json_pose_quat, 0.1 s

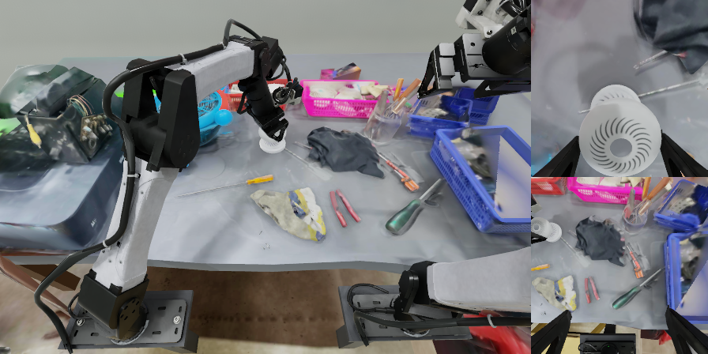R 270 -304 304, 47 0 -88, -1 -100 -1, 92. L 458 -17 70, 17 -25 -95, -86 -50 -3, 77. Camera -89 8 537, 63 -1 -78, -2 -100 0
{"right": {"position": [0.270, -0.304, 0.304], "rotation": [0.002, -0.970, 0.006, -0.244], "gripper": 0.092}, "left": {"position": [0.458, -0.017, 0.070], "rotation": [0.067, 0.855, -0.495, 0.141], "gripper": 0.077}}

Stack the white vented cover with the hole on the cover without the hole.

{"left": {"position": [0.465, -0.019, 0.069], "rotation": [0.083, 0.852, -0.496, 0.148], "gripper": 0.035}}
